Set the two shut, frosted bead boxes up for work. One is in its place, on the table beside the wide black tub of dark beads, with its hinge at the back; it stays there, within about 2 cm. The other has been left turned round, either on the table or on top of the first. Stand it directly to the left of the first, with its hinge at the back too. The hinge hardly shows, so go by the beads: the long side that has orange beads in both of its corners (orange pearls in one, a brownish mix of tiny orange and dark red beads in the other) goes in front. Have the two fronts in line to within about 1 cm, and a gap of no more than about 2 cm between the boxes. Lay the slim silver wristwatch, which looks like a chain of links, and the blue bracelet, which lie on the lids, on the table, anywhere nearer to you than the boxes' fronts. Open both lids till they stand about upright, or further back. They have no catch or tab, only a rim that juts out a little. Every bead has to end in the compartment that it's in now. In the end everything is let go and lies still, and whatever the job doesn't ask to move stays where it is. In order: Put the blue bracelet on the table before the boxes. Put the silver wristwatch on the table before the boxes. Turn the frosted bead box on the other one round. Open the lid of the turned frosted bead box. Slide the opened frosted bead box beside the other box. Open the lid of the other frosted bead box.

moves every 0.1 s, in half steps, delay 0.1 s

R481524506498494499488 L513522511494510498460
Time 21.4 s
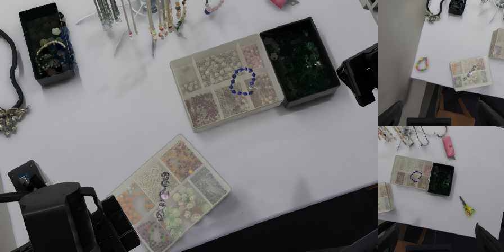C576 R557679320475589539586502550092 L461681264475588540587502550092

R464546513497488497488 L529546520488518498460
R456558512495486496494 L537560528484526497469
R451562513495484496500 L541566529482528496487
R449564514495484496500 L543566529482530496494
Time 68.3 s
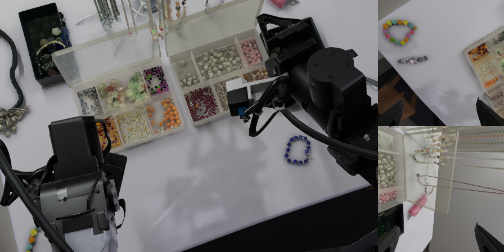C576 R528707337455548576476412541091 L462717278486598514523489597091

R533524465487490489500
R530522468487490489500
R524518474490490492500
R518516479492490493500
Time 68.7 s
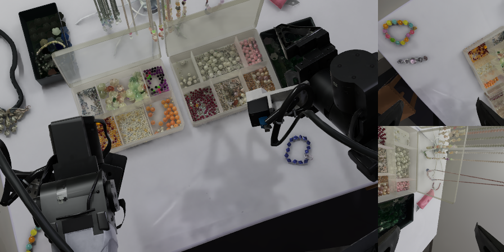C576 R535708332456555571472416547091 L462717278486598514523489597091

R513512481494490494500
R510510484494492494500
R509506486495492496500
R510502489497492497500
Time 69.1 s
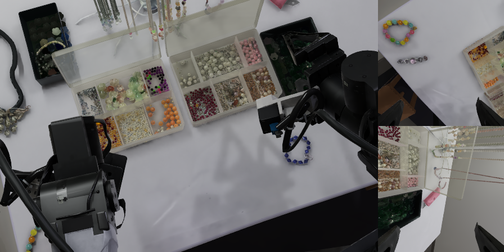C576 R539710329457560568469420551091 L462717278486598514523489597091

R508498488497492497500
R503498491499492497500
R497496497501494498500
R494496498
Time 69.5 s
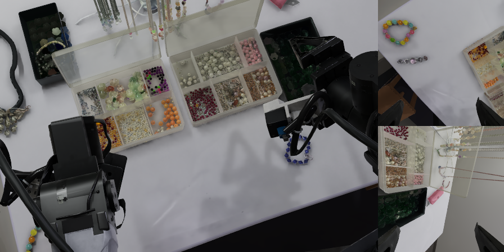C576 R541710328457561566468421552091 L462717278486598514523489597091

R494496498
R496498499
R496498499
R494498498
R496498499
hold
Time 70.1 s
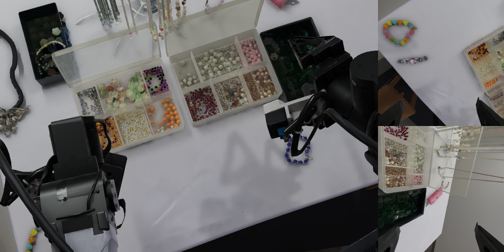C576 R541710328456561566467421551091 L462717278486598514523489597091

hold
hold
hold
hold
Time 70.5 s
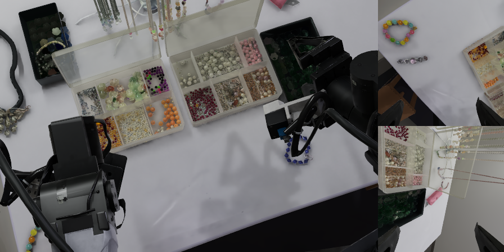C576 R540710328456561566466421551091 L462717278486598514523489597091

hold
hold
hold
hold
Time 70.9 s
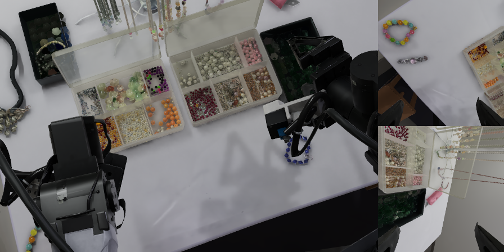C576 R540710328456561566466421551091 L462717278486598514523489597091

hold
hold
hold
hold
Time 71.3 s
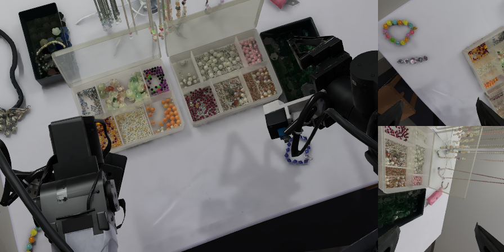C576 R540710328456561566466421551091 L462717278486598514523489597091

hold
hold
hold
hold
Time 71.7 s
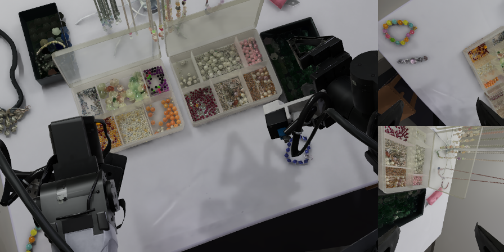C576 R540710328456561566466421551091 L462717278486598514523489597091

done
